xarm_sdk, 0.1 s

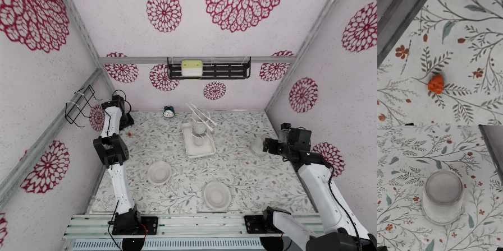R 315 -373 197, 68 -16 -71, -22 -98 1, 90. L 520 457 94, 23 15 -96, 60 -80 2, 47. Camera -54 60 800, 64 -1 -77, -1 -100 0
right.set_servo_cartesian([315.2, -372.6, 196.5, 179.3, -44.7, -12.3])
right.set_gripper_position(841)
left.set_servo_cartesian([520.3, 457.2, 94.2, 179.1, -15.8, 36.8])
left.set_gripper_position(441)

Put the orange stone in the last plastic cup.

right.set_servo_cartesian([332.4, -381.6, 174.0, 179.5, -44.9, -12.4])
right.set_gripper_position(848)
left.set_servo_cartesian([512.2, 455.0, 78.1, 180.3, -12.8, 37.0])
left.set_gripper_position(435)
